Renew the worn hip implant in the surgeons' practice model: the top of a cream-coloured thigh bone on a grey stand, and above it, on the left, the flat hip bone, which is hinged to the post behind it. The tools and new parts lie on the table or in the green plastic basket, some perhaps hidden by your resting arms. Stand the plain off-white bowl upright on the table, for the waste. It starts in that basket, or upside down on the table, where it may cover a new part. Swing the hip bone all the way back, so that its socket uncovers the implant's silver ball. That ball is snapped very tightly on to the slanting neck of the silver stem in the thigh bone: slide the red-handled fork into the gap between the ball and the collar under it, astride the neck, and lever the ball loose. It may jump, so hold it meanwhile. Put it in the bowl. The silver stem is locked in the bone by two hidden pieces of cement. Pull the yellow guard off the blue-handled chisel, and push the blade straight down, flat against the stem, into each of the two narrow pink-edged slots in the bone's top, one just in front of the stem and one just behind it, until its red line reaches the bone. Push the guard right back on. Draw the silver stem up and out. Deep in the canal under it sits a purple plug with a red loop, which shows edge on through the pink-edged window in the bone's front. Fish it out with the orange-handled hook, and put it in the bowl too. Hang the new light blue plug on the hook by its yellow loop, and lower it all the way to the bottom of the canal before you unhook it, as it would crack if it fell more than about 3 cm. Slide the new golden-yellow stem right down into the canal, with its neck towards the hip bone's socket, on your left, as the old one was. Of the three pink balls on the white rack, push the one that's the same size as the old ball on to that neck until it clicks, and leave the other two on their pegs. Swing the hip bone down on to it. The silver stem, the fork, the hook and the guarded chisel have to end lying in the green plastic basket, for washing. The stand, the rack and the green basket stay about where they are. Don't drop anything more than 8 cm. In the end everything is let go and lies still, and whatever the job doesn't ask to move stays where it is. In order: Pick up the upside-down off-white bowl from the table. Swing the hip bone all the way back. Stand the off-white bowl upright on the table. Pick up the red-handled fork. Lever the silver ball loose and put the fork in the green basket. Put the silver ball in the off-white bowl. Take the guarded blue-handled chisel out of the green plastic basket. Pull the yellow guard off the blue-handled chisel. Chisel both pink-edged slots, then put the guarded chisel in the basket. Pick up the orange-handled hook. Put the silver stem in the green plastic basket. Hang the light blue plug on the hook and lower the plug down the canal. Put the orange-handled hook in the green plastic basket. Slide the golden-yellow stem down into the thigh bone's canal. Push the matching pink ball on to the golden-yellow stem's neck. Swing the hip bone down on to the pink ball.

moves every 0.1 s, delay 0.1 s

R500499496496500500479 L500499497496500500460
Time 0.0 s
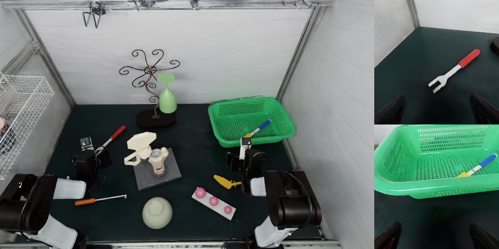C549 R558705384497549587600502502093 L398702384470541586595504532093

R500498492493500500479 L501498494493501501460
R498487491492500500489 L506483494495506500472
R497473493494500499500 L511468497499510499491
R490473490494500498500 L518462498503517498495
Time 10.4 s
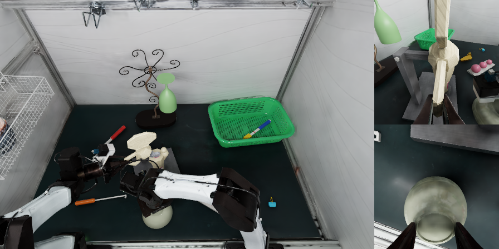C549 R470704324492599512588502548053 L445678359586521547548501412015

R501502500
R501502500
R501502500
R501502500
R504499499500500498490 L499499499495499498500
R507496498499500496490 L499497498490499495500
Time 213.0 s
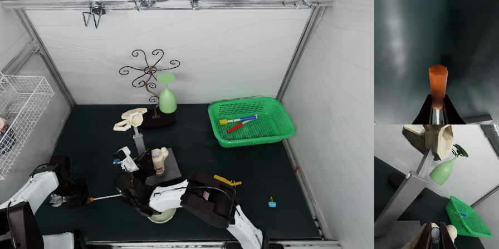C549 R462674366516502599575435489012 L403712335517598509482494598016

L501492498499500500490
L500492500501500501490
L500491502
L500491502502500501490
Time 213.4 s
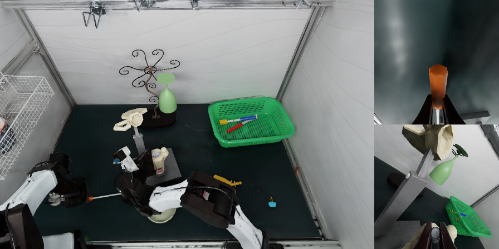C549 R462674366516502599575435489012 L403710335517598509482494598016

L500492502
L501495500
L501497499
L501498499
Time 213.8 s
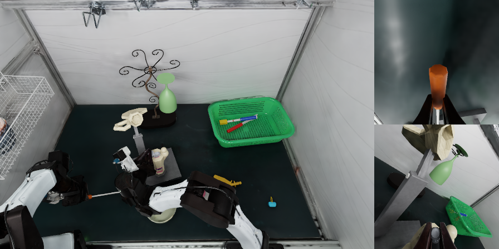C549 R462674366516502599575435489012 L403709336516598510482493598016

L501498499
L501498499
L501498499
hold
hold
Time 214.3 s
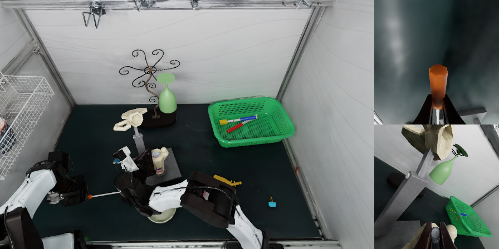C549 R462674366516502599575435489012 L403708336516598511482492598016

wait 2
R501499500
R501498500
R501494500
R501491500
R502483500
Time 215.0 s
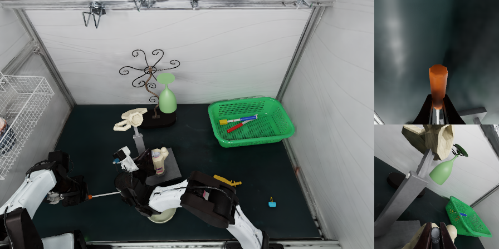C549 R462674367516502599575435489012 L403708336516598510482492598016

R502475500499500499490
R502462500499500498490
R503449499499500498490
R502436499
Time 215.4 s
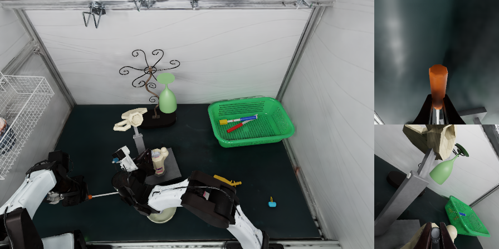C549 R462674367517503598573433489012 L403708336516598510482492598016

R502423498
R503424499503499504490
R504425499504499507490
R504425499505499509490
